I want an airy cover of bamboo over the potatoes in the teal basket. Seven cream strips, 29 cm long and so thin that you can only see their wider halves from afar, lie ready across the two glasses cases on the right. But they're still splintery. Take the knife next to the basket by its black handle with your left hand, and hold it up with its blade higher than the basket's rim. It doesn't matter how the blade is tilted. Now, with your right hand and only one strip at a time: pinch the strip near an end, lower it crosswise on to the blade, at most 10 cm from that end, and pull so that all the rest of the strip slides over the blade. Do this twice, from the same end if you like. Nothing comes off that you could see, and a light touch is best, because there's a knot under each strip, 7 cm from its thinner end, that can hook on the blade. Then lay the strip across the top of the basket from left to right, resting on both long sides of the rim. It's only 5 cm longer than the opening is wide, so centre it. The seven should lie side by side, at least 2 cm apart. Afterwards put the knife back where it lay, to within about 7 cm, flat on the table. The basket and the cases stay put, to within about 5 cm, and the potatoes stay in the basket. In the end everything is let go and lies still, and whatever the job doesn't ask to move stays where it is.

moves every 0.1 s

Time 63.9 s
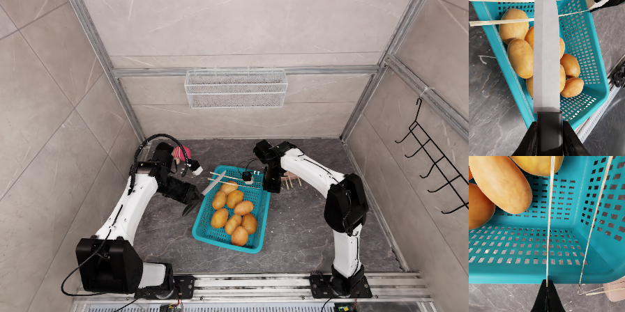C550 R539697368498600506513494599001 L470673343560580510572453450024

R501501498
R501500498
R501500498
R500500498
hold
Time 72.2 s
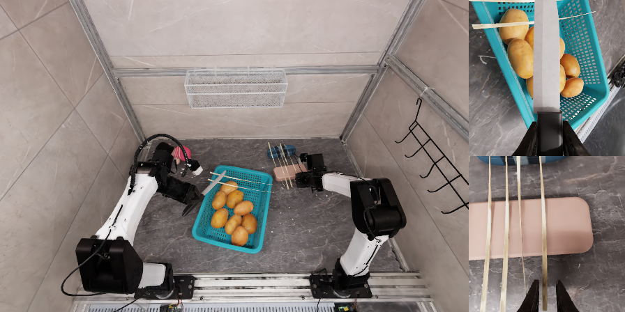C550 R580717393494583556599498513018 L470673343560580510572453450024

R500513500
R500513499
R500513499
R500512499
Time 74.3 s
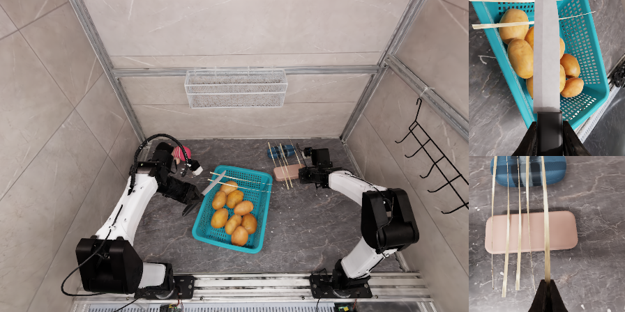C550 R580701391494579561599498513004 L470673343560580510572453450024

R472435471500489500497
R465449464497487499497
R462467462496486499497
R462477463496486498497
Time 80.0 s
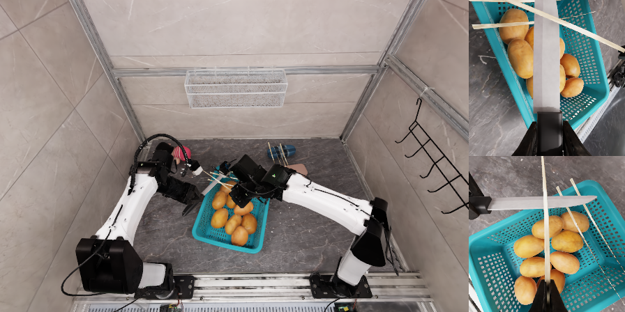C550 R502673348459584536564498577004 L470673343559580510572453450024

R492498506
R487500510
R485509512499499499500
R485516511498499497500
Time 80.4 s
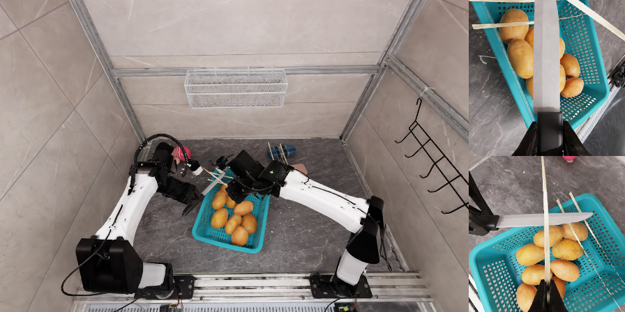C550 R498670351457582538564498577004 L470673343559580510572453450024

R486517511498499497500
R491516508498499497500
R496518504497499497500
R500521501497500496500
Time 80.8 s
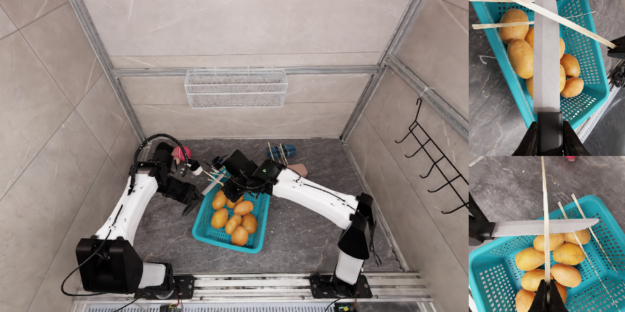C550 R495672353458583537564498577004 L470673343559580510572453450024

R502524500496500495500
R503526499496500495500
R504529498495500494500
R511528493495500494500
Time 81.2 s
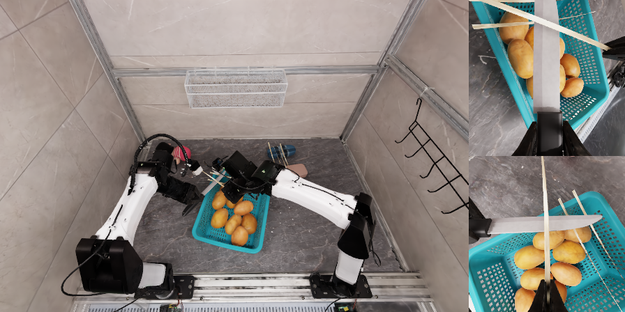C550 R496674352460584536564498577004 L470673343559580510572453450024

R516524489495500495500
R526521482495500495500
R531510478496500497500
R538509472496500497500
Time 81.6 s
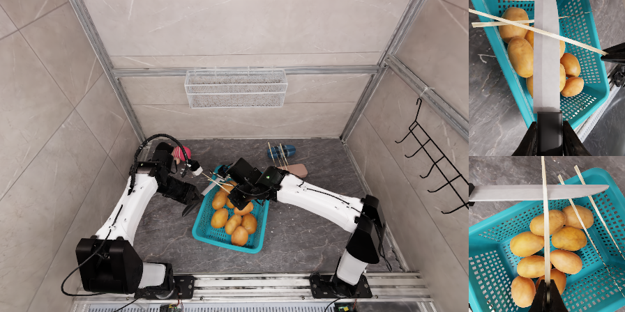C550 R503679347463587534564497577005 L470673343559580510573453450024

R538510471496500497500
R534511474496500497500
R533512474496500497500
R534514472496500497500
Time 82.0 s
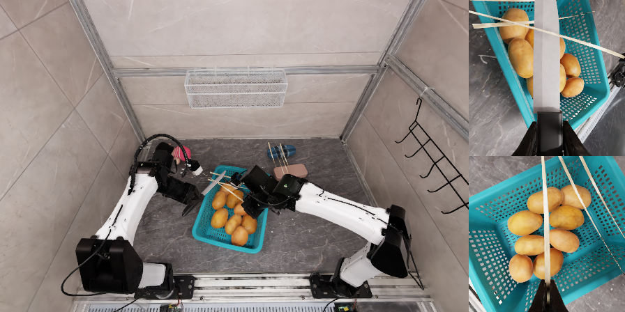C550 R515680340465588533564497577005 L470673343559580510573453450024

R535516471496500497500
R535518470496500497500
R535521471496500497500
R534523472496500497500
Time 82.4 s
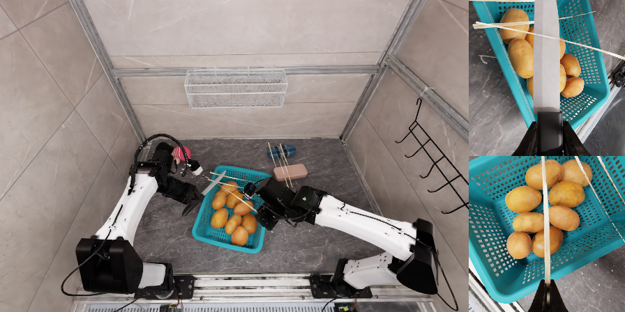C550 R526683332466588532563497577005 L470673343559580510572453450024

R534524472496500497500
R534525472496500497500
R530524475496500497500
R531524475497500498500
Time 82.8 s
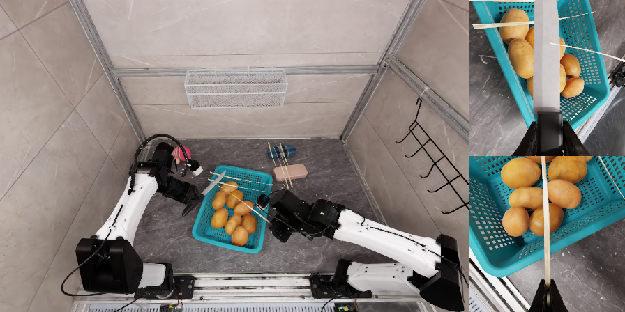C550 R536687324466589531563497578005 L470673343559580510572453450024

R533524474497501498500
R532520474497501497500
R529514477497501497500
R516499488497501496500
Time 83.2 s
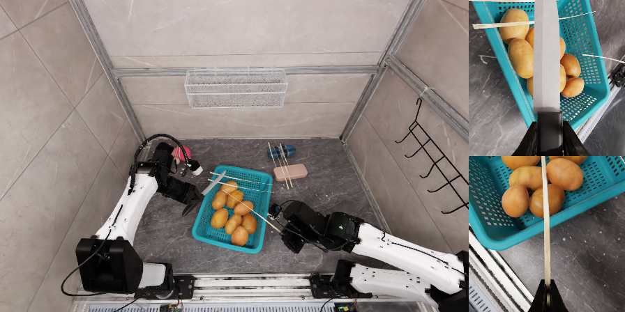C550 R544689318464588531563498578005 L470673343559580510572453450024

R507489496497501496500
R499479502497501496500
R495471505499501498500
R499484502498501497500
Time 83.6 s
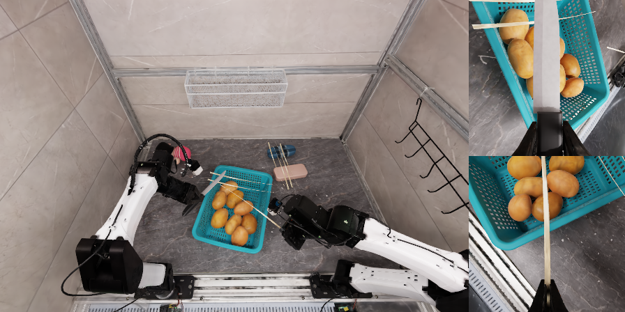C550 R542681319464588531563498578005 L470673343559580510572453450024

R504496499498501497500
R507506498497501496500
R506508498497501496500
R504506499498501497500
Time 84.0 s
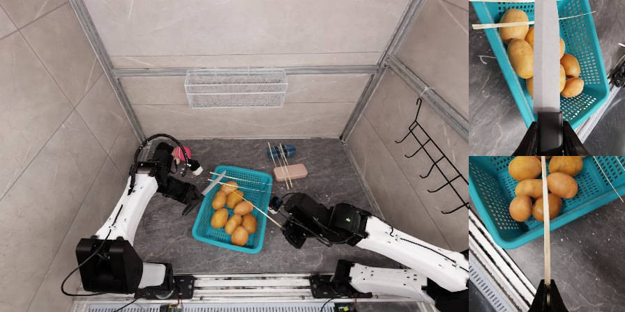C550 R543679318464588531563498578005 L470673343559580510572453450024

R503506499498501497500
R503505500
R502504500
R501502500
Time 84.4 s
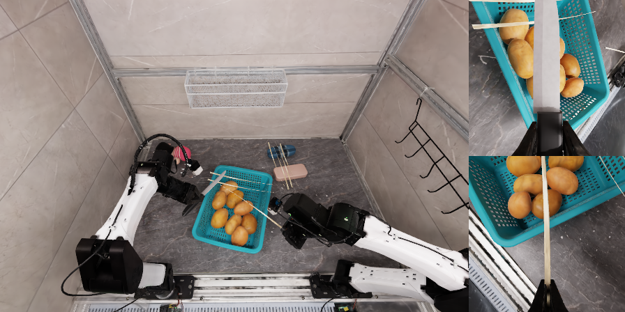C550 R543680318466589530563498578005 L470673343559580510572453450024

hold
hold
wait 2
R489495508
R478490517499500499500
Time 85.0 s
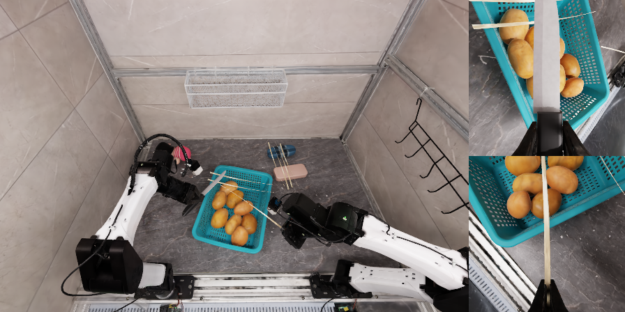C550 R542680319468590529563498577004 L470673343559580510572453450024

R468483524
R473485521
R473487520500499501500
R470487522
